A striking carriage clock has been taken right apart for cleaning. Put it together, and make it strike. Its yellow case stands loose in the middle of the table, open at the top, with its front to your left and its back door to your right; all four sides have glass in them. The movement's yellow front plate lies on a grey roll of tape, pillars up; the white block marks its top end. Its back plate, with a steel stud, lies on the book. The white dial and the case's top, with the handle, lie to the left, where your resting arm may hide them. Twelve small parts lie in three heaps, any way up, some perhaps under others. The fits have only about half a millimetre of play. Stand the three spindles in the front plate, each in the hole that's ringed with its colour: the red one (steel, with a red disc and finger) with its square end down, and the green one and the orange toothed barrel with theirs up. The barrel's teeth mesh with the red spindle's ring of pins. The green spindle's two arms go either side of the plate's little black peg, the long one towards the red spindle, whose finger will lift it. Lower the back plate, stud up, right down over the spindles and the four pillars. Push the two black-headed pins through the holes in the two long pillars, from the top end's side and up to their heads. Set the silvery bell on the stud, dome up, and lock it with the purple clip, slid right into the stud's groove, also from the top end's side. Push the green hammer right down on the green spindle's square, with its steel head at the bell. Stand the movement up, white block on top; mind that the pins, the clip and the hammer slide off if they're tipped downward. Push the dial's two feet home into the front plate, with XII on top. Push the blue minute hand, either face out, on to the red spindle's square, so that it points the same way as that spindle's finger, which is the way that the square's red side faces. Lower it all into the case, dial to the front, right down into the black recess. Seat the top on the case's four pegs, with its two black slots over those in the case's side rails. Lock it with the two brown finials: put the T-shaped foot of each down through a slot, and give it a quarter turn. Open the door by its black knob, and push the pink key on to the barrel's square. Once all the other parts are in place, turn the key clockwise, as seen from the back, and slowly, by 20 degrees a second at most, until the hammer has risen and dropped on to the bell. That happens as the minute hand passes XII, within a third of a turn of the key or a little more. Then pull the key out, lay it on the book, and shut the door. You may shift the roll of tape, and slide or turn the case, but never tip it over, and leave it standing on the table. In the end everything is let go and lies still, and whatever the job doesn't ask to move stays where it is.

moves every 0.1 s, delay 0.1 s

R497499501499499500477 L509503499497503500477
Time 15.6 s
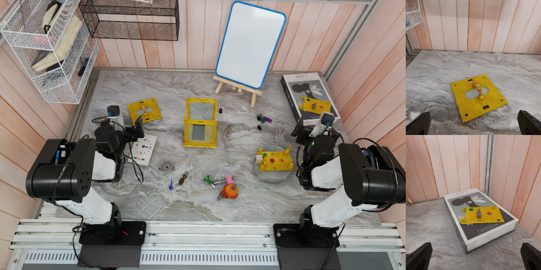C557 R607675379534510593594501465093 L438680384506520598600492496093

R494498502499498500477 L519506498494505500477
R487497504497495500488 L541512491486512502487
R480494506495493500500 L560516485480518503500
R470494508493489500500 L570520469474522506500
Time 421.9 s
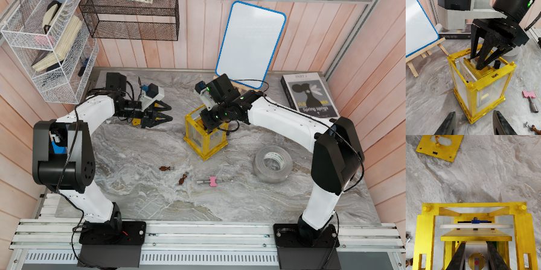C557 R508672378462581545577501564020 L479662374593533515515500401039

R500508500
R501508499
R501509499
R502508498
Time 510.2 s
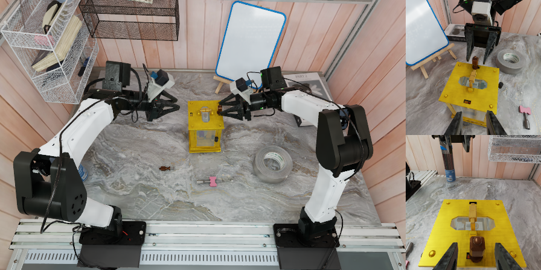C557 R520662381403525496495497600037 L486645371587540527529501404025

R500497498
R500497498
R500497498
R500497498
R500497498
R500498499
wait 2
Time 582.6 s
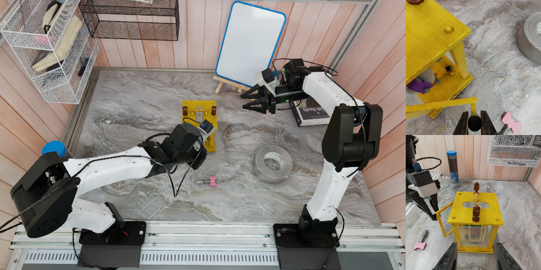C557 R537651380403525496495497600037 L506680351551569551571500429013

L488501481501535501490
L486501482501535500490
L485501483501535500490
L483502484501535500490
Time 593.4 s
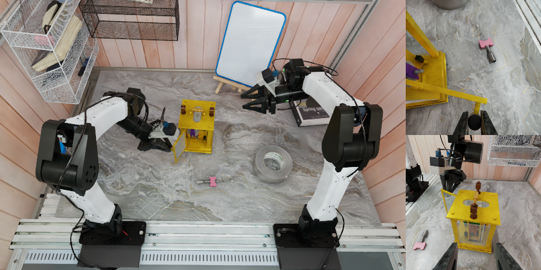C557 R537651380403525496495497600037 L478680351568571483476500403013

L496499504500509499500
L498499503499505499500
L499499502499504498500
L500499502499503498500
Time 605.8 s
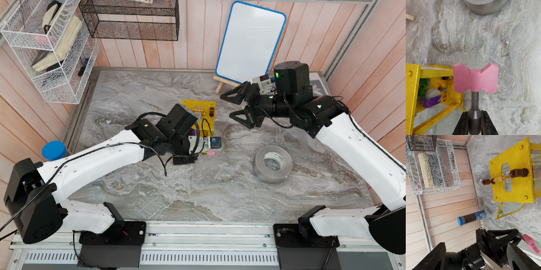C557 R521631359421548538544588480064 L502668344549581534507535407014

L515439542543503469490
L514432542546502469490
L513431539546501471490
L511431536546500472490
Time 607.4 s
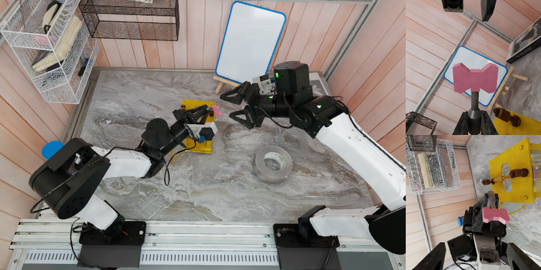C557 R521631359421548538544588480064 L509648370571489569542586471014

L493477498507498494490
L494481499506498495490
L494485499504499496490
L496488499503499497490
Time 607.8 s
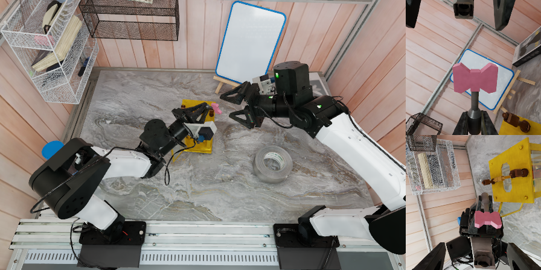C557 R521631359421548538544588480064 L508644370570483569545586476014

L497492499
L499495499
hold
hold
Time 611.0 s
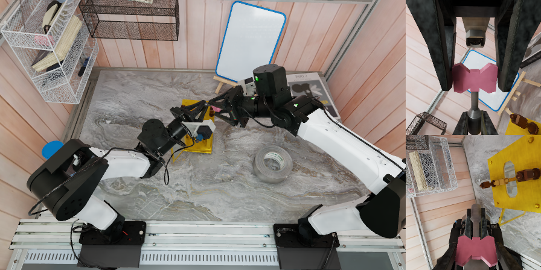C557 R512638363421549537544587477037 L507642370570481569546585477013

R500498501501500500463
R500498501501500500466
R500498501501500500466
R500498501501500500466
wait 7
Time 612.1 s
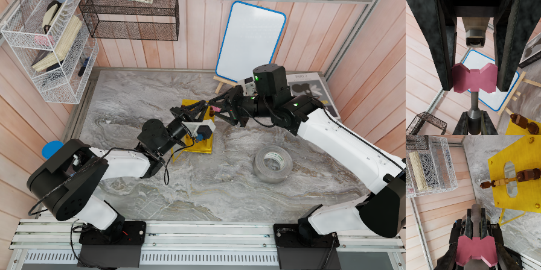C557 R512638363421550537544587477035 L507642370569481569547585477013

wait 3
L500499499500500500514
L500499500500500500514
L500499500500500500512
hold
R501503498 L501503500
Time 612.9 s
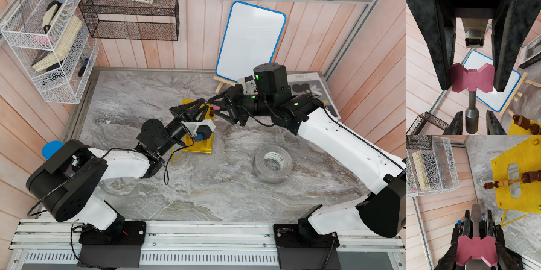C557 R511636363421548537544588479035 L507641370569480569547585478025

R501504498 L501502500
R501504498 L497503497
R501503499 L493505494
R501504499 L485507485
R501503499 L479512477
R501503498 L480511479
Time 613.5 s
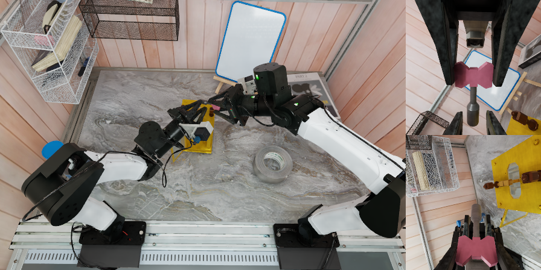C557 R511636363421548537544588479035 L505641367569480569547585478025

R501503498 L484508484
R501503499 L492507492
R501503499 L496508496
R501503499 L498507499
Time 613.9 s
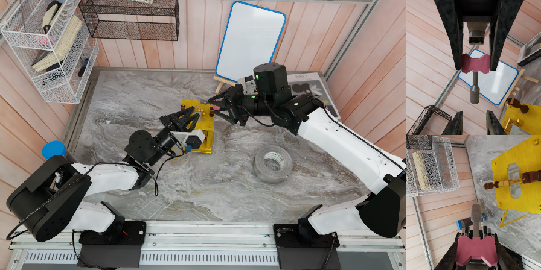C557 R511636363421548537544588479035 L500642362569479570548585479025

R501503498 L498507500
R501503499 L498507500
R501502499 L498507499
L500505499
L500503500
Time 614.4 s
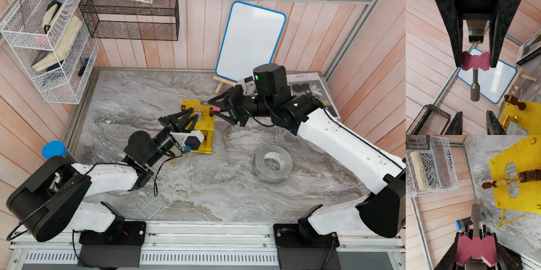C557 R512637363421549537544587478035 L499643362569480570547585478025

hold
hold
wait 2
R505496496500501499490 L497498501
R509492493500502498490 L493495501
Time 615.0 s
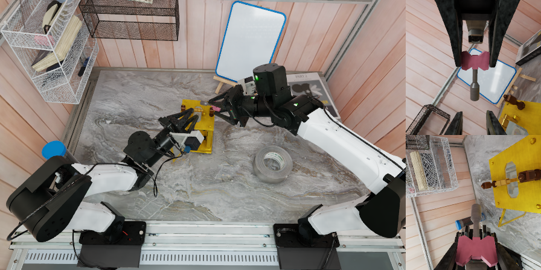C557 R512637363421549537544587478035 L499643362569480569547585478025

R519490485501505491490 L485488500
R527488479502507484490 L480482498500502501500
R529500472505510472490 L479482496
R530512469508512464490 L483488495498503502500
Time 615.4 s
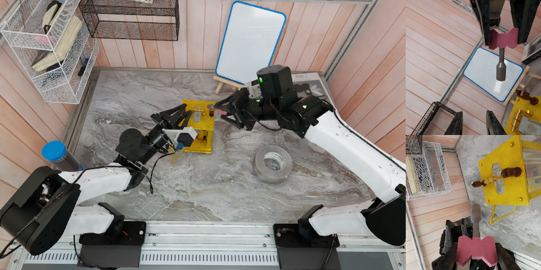C557 R517636358428557540551582475035 L493638363567477570549585481025

R528536470513514455490 L494498497496503503500
R528553476518516449490 L501504498495503503500
R522562486525515448490 L504506500496503502500
R517568494529515449490 L503503501497501501500
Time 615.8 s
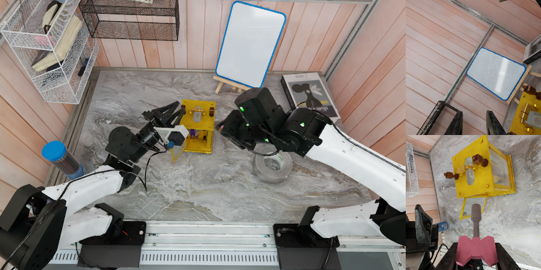C557 R519645344457574551579559481035 L489636361569478569548586480025

R510558504528513458490
R506541509527511468490
R501523512525508478490 L501499501
R496515511524506484490 L501497501
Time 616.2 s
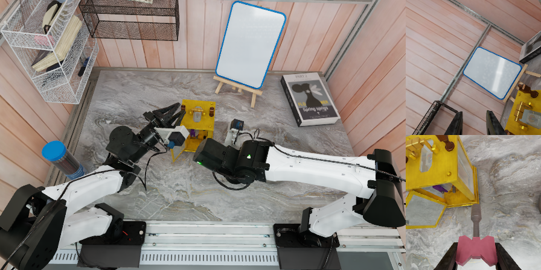C557 R519666340493573568596523486035 L490637362570480569547586477025

R492516509521504486490 L501495500
R490520507520503486490 L500495500
R489521506519502486490 L500497500
R487521505519501486490
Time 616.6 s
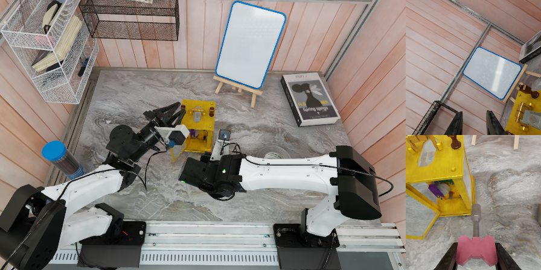C557 R515673342503561579599511488035 L490637362570481569547585477025

R486521504519500487490
R485519504519500488490
R483517505518499489490
R481516505518499490490
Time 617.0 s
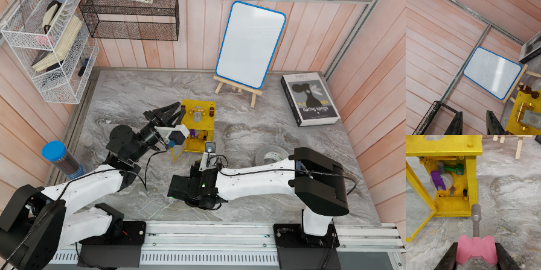C557 R511683342509550586600499491035 L490637362570480569547585477025

R477514506518498492490
R475514506517498492490
R475514506516498492490
R475515507515498492490
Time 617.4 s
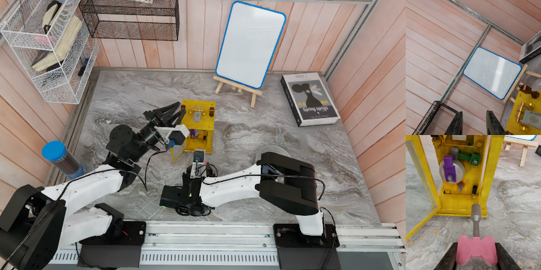C557 R504692344511537592599491492035 L490637362570480569547585477025

R478514508514498493490
R481514509512499494490
R487506507510500495490
R492500506508501496490
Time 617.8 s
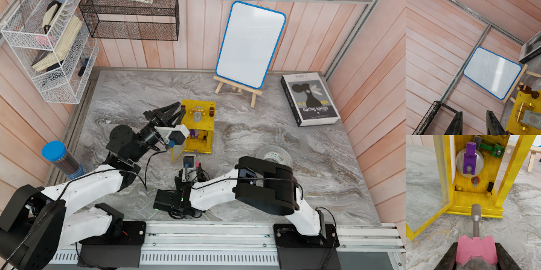C557 R498697346510531595599488494035 L490637362570480569547585477025

R497496504507501497490
R500497503506501496490
R501499502505501496490
R502500502505501496490
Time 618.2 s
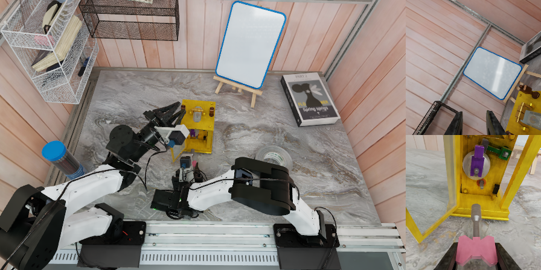C557 R496697346509528596599489494035 L490636362570480569547585477025

R502500504504501496490
R502500505502501497490
R501499512
R501499519
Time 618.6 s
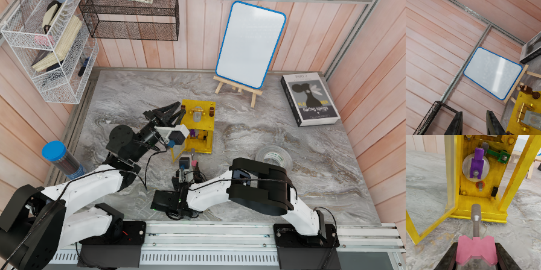C557 R497697347511525596599485493035 L490636362570480569547585477025

R502500519
R503500515
R499499506
R498498501
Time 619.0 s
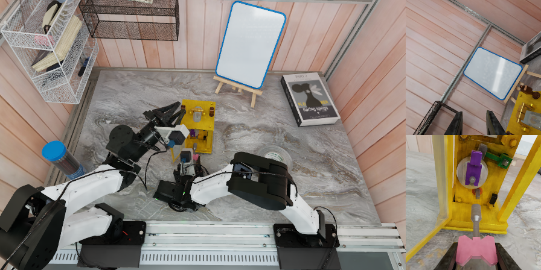C557 R498697353513524596598483491035 L490636362570480569547585477025

R498498499
hold
hold
hold
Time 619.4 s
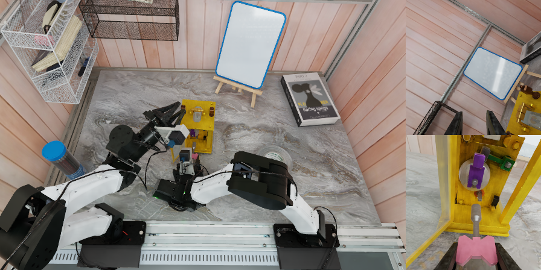C557 R498697354513523596598483491035 L490636362570480569547585477025

hold
R499498499
R498497499
R498497499
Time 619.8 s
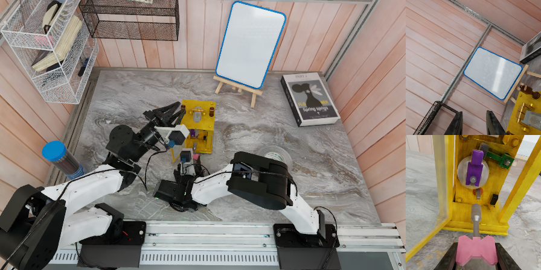C557 R498698353513524596598483491035 L490636362570480569547585477025

R498497499
R499498499
hold
hold
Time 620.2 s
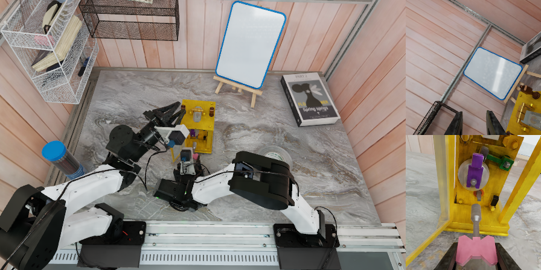C557 R498697353512524596598484492035 L490636362570480569547585477025

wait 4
R500500500
R502500502
R503499504
R503499506
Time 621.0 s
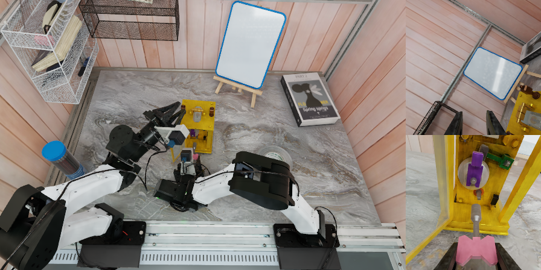C557 R498697353512525596598484492035 L490636362570480569547585477025

R503497508
R502497510
R501498510
R501498510
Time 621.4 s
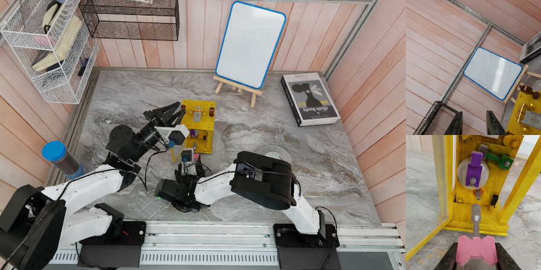C557 R499697353510525596598484493035 L490636362570480569547585477025

R501499509
R501499507
R502499506
R502499505
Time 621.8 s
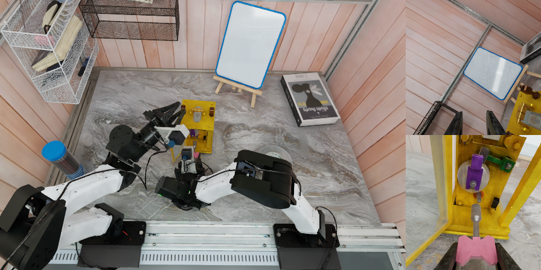C557 R498697355510525596599484493035 L490636362570480569547585477025

R502499505
R502499505
R502499504
R501499502
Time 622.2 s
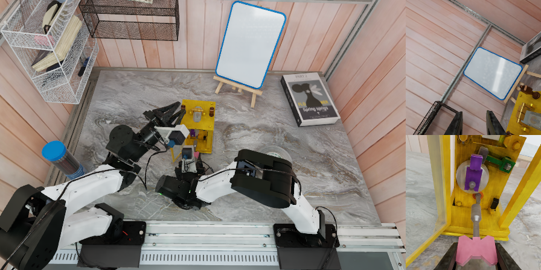C557 R499697356511525596598484493035 L490636362570480569547585477025

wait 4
R500500501
R502500502
R502500502
R502500502
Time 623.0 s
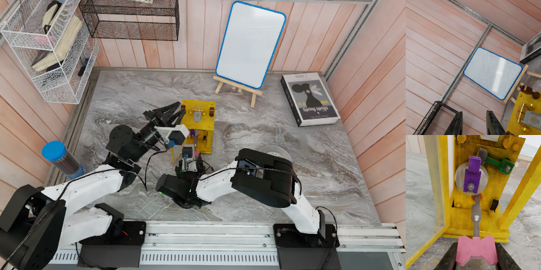C557 R499697356511525596598484493035 L490636362570480569547585477025

hold
hold
hold
R501501501
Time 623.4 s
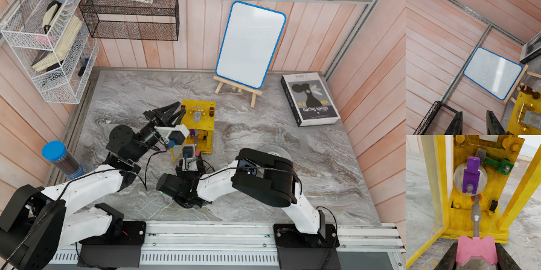C557 R499696356511525596598484493035 L490636362570480569547585477025

R501501502
R501501503
R500500505
R500500505
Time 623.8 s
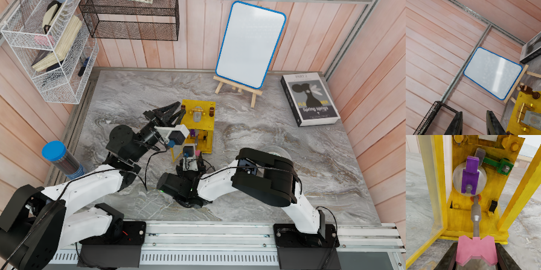C557 R500697357511525596598484493035 L490636362570480569547585477025

R500500506
R499500504
R499500503
hold
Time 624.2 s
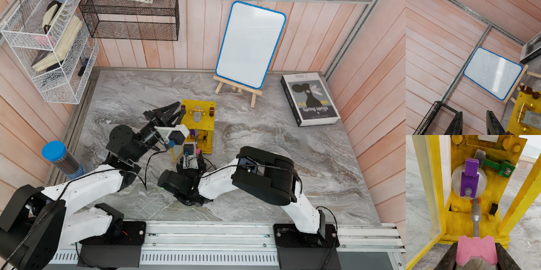C557 R500696359511525596598484493035 L490636362570480569547585477025

hold
hold
hold
R500501501
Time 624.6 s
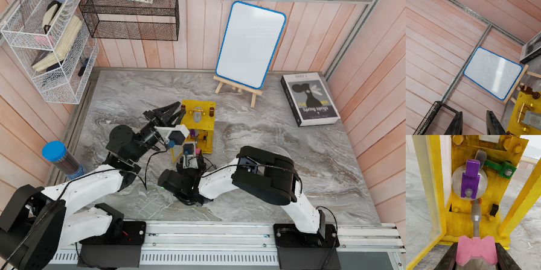C557 R500696359511525596598484493035 L490636362570480569547585477025

R500501502
R500501505
R501501507
R500501507
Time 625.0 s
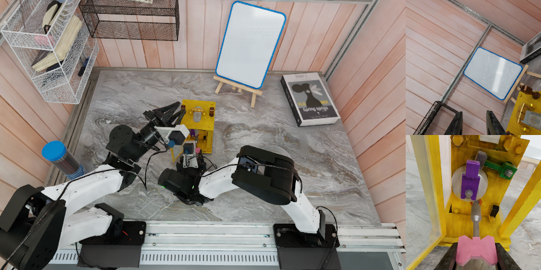C557 R500696360511525596598484493035 L490636362570480569547585477025

R500501505
R499501503
hold
hold
